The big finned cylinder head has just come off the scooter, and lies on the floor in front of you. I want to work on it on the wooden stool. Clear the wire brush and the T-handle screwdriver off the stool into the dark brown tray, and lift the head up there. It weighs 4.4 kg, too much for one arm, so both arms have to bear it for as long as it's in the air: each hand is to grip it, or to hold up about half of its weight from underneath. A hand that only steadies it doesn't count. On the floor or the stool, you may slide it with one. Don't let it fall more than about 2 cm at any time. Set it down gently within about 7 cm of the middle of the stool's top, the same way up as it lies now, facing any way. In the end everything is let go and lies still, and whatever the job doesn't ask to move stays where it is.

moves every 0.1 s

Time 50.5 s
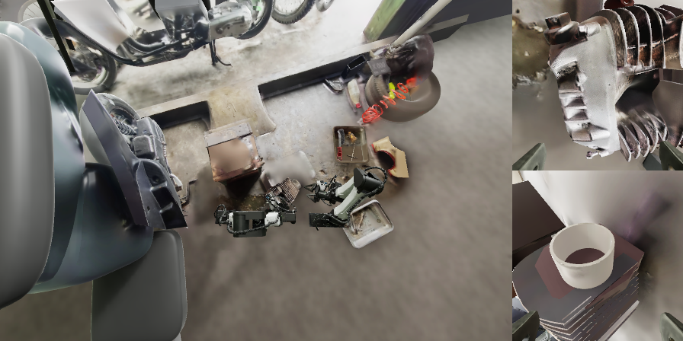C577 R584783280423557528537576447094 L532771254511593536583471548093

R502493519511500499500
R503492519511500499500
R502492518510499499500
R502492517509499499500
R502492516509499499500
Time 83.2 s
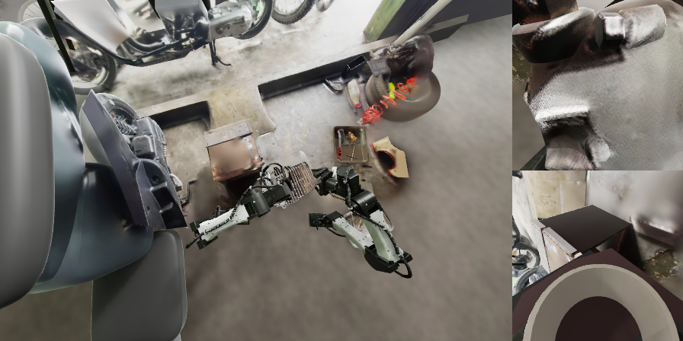C577 R564691288448572546536567435077 L521692268533592522589462526079

R494478506504498506490 L507481511505502498490
R494479505504498506490 L507482510505502498490
R494480505504498506490 L507483510505502498490
R494481504504498506490 L507483510505502498490
R494483503504498506490 L507485509505502498490
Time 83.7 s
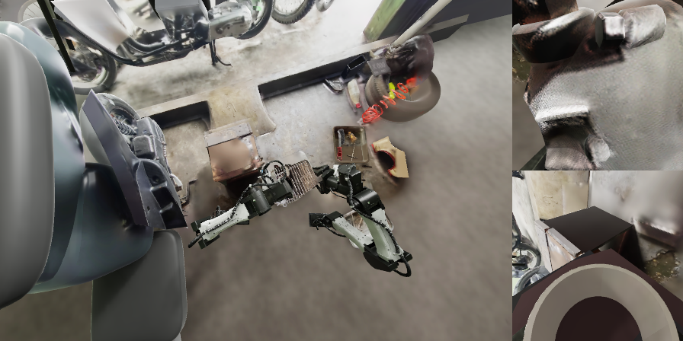C577 R564688290448572546536567435077 L521689269532592523589462526079

R494485502504498506490 L507487508504502498490
R494486501504498506490 L507488507504502498490
R494487501504498506490 L507489507504502498490
R494487501504498506490 L507489507505502498490
R494486501504498506490 L507489507505502498490
R494486501504498506490 L507489507505502498490
R494486501505498506490 L507489507505502498490
R492486503505498506490 L505489508505502498490
R490486504505498506490 L503489510505502498490
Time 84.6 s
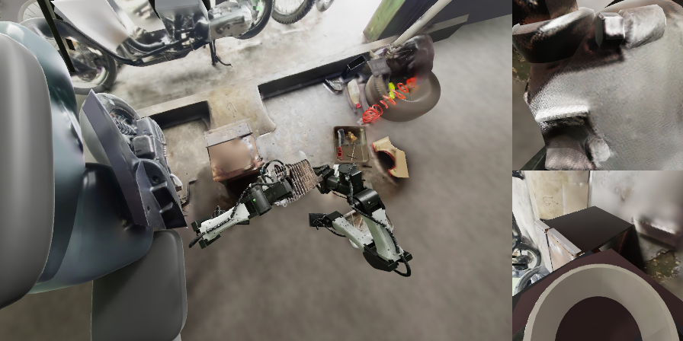C577 R564688290448572546536567435077 L521689269532592522589462526079

R486486507505498506490 L499489512505502498490
R482486510505498506490 L496489514505502499490
R478485512506498507490 L491488517506502499490
R475484515507498507490 L488488519507501499490
R472482518508498507490 L485487522508501499490
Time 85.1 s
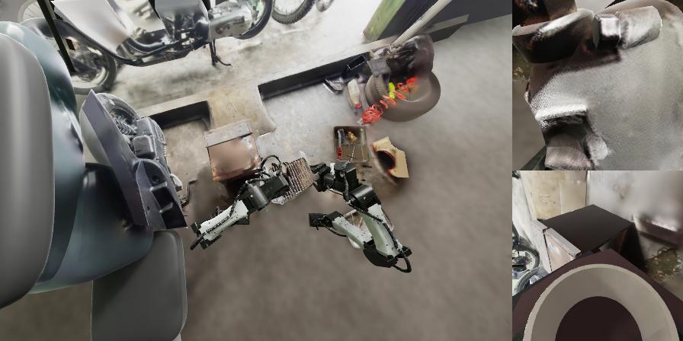C577 R561690292448574544535565433077 L517690272531593520590465526078

R469480520509498508490 L483486523509501498490
R466479522510498508490 L479485526510501497490
R464477523510498509490 L477484527510501497490
R463476524511497508490 L476484528510501496490
R462476524511497508490 L476484528510501496490
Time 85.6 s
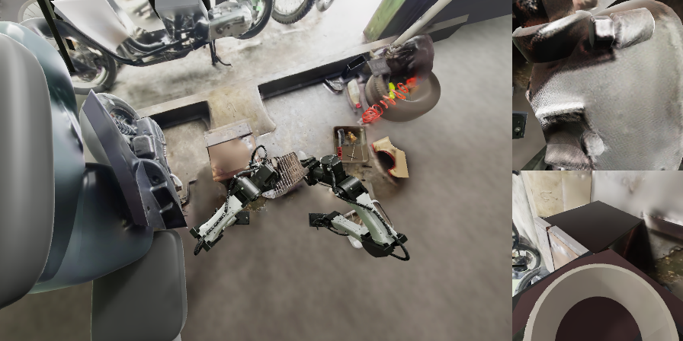C577 R550691300447573543535565432077 L506690279527594519591468527077

R463475524511497508490 L478484529511502495490
R464473524512498508490 L479483529512502495490
R466472524513498508490 L480482529512502494490
R467471524513498508490 L482481530513502494490
R470470523513498508490 L485481530513503494490
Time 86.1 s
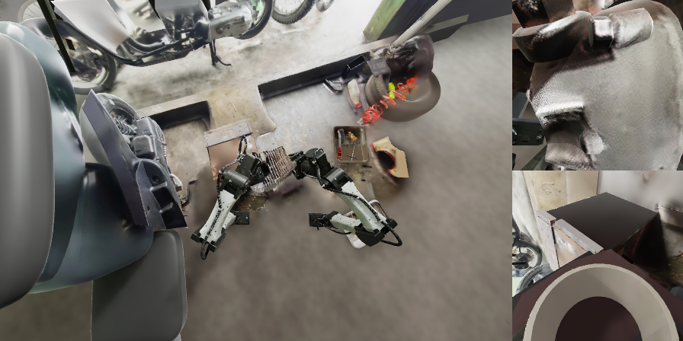C577 R537693307445572542535565433077 L494691286524595519591471529077

R475469522514499508490 L489480529513503493490
R484468517514500507490 L497480526513504493490
R489467516514500507490 L501479526513505492490
R492466516513500506490 L504479527513505492490
R492465517514500506490 L505478528513505492490
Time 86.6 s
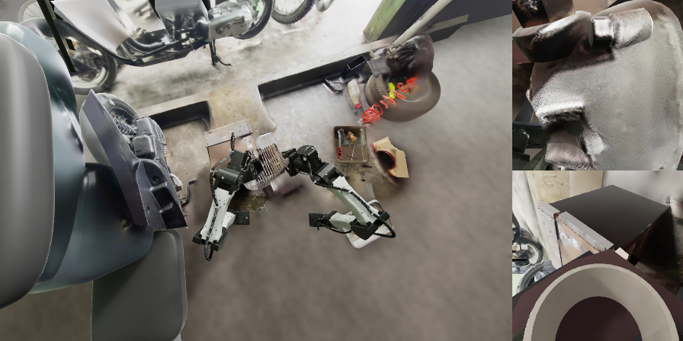C577 R529694311444572541535566433077 L487691289523595519591472530077

R493465518514501506490 L505478528513505492490
R495464516514501506490 L507477527514505492490
R494464516514501507490 L507477527514505492490
R496463514515501507490 L509476525514505492490
R497463515515501507490 L509476526514505492490
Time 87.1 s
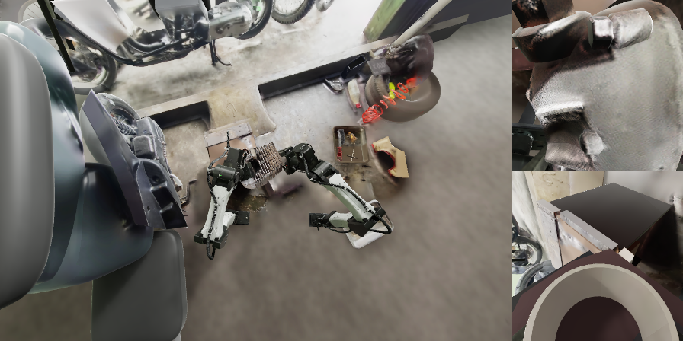C577 R526695312443572540535565433077 L484692291523596519591472530077

R497462516515501507490 L509475527515505492490
R497462516515501507490 L510475526515505492490
R499461515516501507490 L511475525515505492490
R501461513516501507490 L513475524515505492490
R501461513516501507490 L513474524515505492490
R501461513516501507490 L513474524515505492490
R501461513516501507490 L513474524515505492490
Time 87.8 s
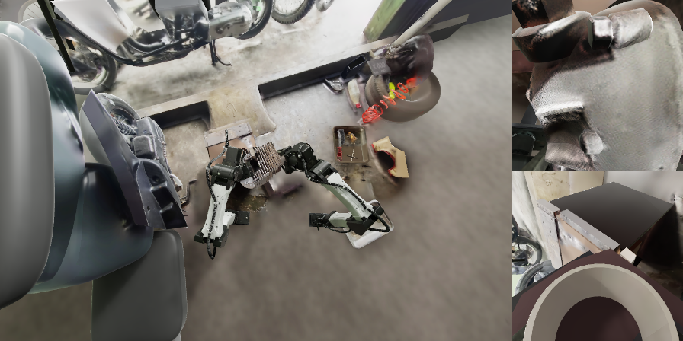C577 R525695313443572540535565432077 L483692291523596518591472530077

R501461513516501507490 L513475524515505492490
R501461513516501507490 L513475524515505492490
R501464512515501506490 L514477523514505492490
R501467510514501505490 L515478522513505492490
R500469509513501505490 L516480522513505492490
R500472508513501504490 L516482521512505492490
R500474507512501503490 L517483520511504493490
R499477506511501503490 L518485520510504493490
R500477506511501503490 L518485520510504492490
R500476507512501503490 L518484521511504492490
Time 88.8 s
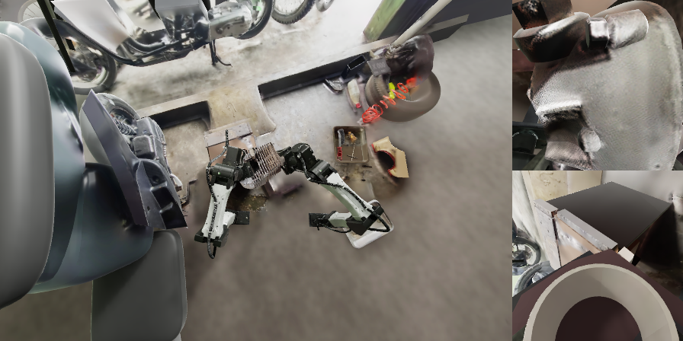C577 R525696312444573539535564432077 L482692291522596517592474530077

R500475508512501503490 L518484522511503492490
R501474508512500503490 L518483522511503491490
R501474509512500504490 L518483522511503491490
R501474509513500504490 L519483522511503491490
R501474508512500504490 L519483522511503491490
R501474508512500504490 L519483522511503490490
R501474508512500504490 L519483522511503490490
R501474508512500504490 L519483522511503490490
R501474508512500504490 L520483521511503490490
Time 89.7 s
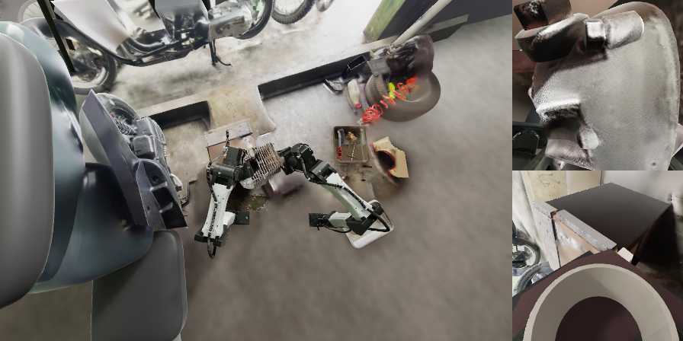C577 R525696312445573540535564432077 L482692291521596517592475530076

R501474508512500504490 L520483521511503490490
R501474508512500504490 L520483521511503490490
R501474508512500504490 L519483522511503490490
R496465514513499507490 L514479528513503489490
R491456520515499510490 L509475535515504488490
R482451528515499512490 L502473545516505488490
R475446534516500514490 L495470553517505489490
R470442537516500516490 L490470557518505489490
R468441536516501517490 L488471558519505489490
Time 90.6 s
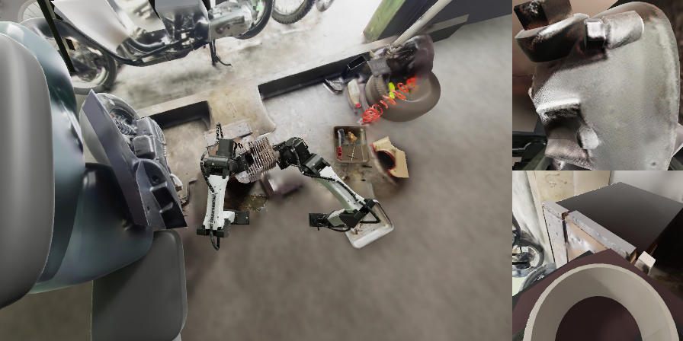C577 R518695320444572541534565432077 L475691300520596518593475528076

R474442527515500516490 L495473549518505488490
R475442526515501516490 L493473549518504489490
R474440527516501516490 L491473551519504489490
R477438526516501516490 L494472549520504489490
R475437529517502517490 L490472554522504490490
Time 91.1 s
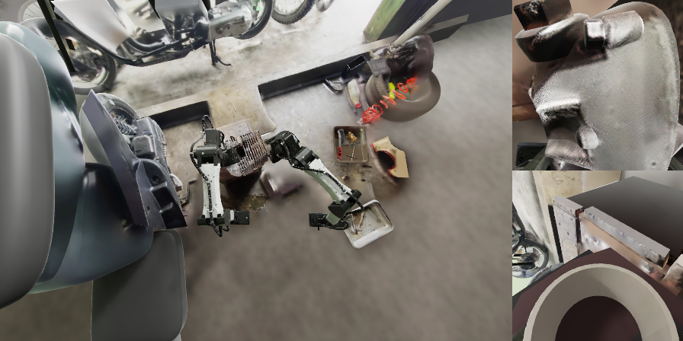C577 R508695328443571542531566432077 L465692308519596518594476526076

R475435531518502517490 L488472558523504490490
R482434526518502516490 L495471553523504490490
R488433521518502516490 L501471548523504490490
R488433522518502517490 L499471549525504490490
R490431519518502516490 L502470546525503490490
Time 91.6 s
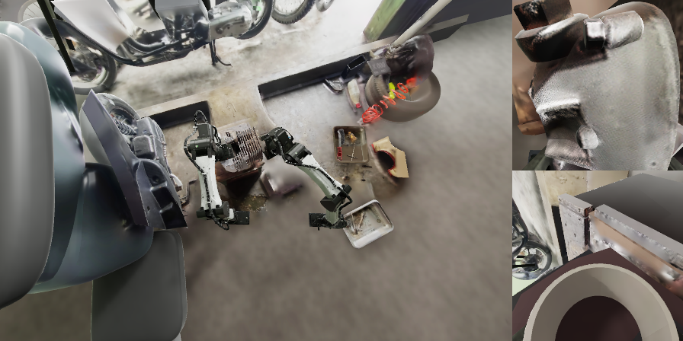C577 R502697333443570543530566431077 L459692314519596518594477524076

R491430518519501516490 L503469545525503490490
R487430523519502518490 L497470551526503491490
R490429521519502517490 L500469550526503491490
R492428520519502517490 L502468548527503491490
R496428516519502517490 L506468544526503491490
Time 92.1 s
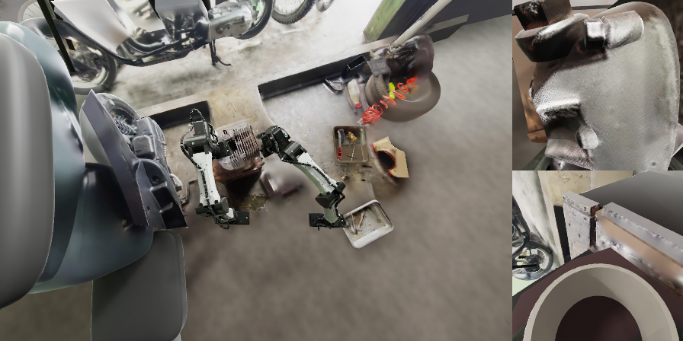C577 R499698336443570544529567432077 L455693317518596519595478523076

R498427514519501517490 L509467541526503490490
R499427514519501517490 L509466541526503490490
R499426514519501517490 L509466541526503490490
R499427514519501517490 L509467541526503490490
R499427514519501517490 L509467541526503490490
R499427514519501517490 L509467541526503490490
R499427514519501517490 L509467541526503490490
R499427514519501517490 L509467541526503490490
R499427514519501517490 L509466541526503490490
R499427514519501517490 L509466541526503490490
R500500500500500500490 L500500500500500500490
hold
R500498501 L504498498
R504490504504501501490 L510494498504500497490
R511479504507500501490 L518486496507500494460
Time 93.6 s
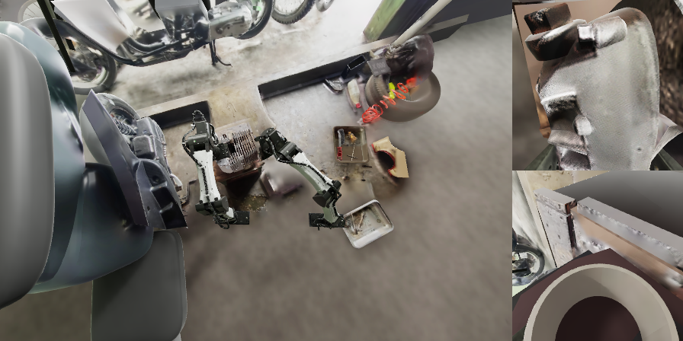C577 R497705333444574538530560426077 L453697315512599512596486523074

R516470503510500502490 L524479494509499492460
R516470503510500502490 L523480494509499492460
R516471503510500502490 L521481494509498492490
R516471503510500502490 L521481495508498491490
R516471503509500502490 L521481495508499491490
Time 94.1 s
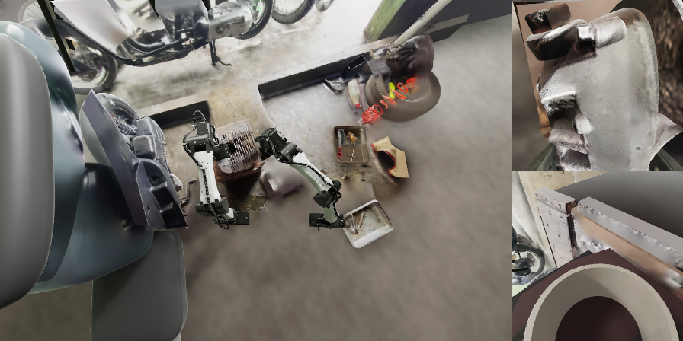C577 R497705333444574538530561426077 L453697315511599512596487524073

R516471503509500502490 L521481495508499491490
R516471503509500502490 L521481495508499491490
R515471503509500502490 L520481496508499491490
R514471503509501502490 L518482498508500490490
R511471505509501502490 L516482499508500490490
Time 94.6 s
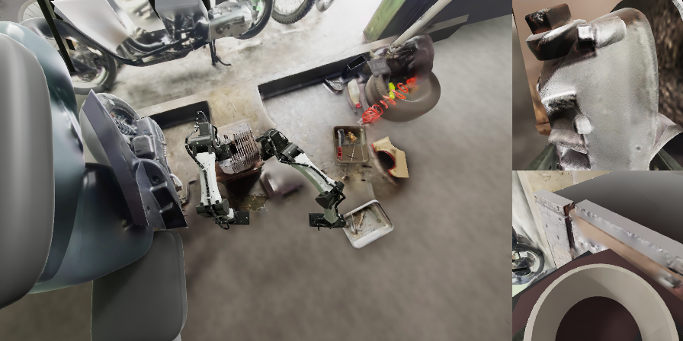C577 R499705332444574538530561426077 L455697314510599512596487524073

R508471506509501502490 L515482500508500491490
R508471506509500502490 L514482500508500491490
R508471506509500502490 L514482500508500491490
R508475505510500502490 L515484498509500491490
R508479504511500502490 L516486497510500491490
R508486503512500502490 L516489496511500492490
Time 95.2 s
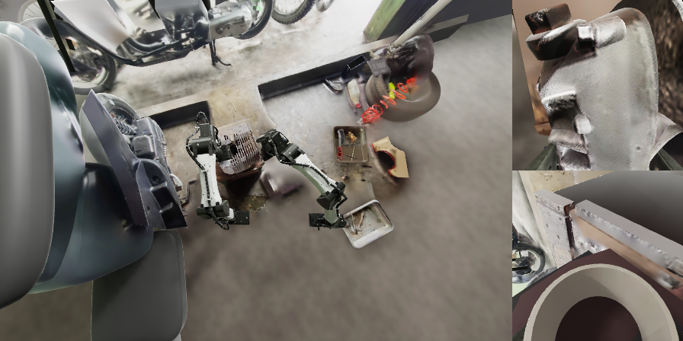C577 R499705332443573539530562428077 L456697313510599514596487525073

R507491503512501501490 L516492495511500492490
R507497503511501501490 L516495495511500492490
R506503503511501500490 L516497495510501492490
R506509503510501500490 L517499495509501492490
R506515503509501499490 L517502495508501492490
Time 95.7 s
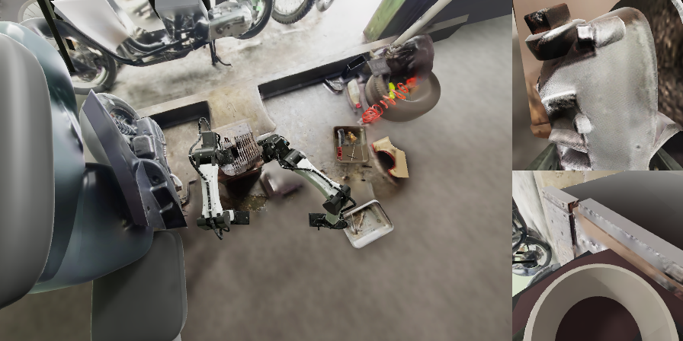C577 R500706330440567544529569434077 L457699310507597522596487525073

R506514504507502498490 L516501497506501492490
R506518505505502497490 L516502498505502491490
R506522504503502496490 L516504498503502491490
R506525504503503495490 L516505498503502491490
R506525504502503495490 L516505499501502491490
